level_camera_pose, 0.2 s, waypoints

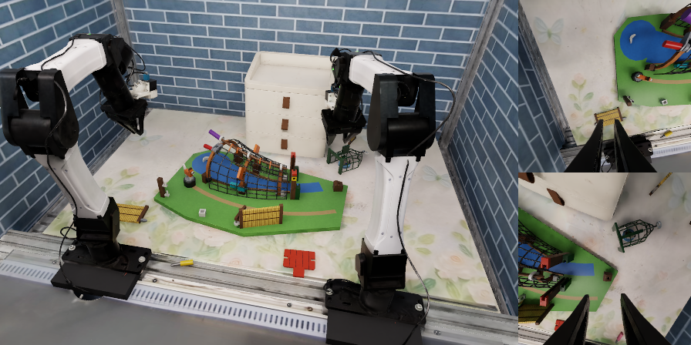R 215 533 829, -2 97 25, 99 -2 17, 41. L -324 495 819, 12 97 23, 89 -1 -45, 16. Camera 704, 0 62 79, 100 0 0
R554633457498597525599498517041 L419624455512597523589499455016

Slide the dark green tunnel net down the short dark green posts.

R566628468481589542590500543041 L419624455512597522589499455015
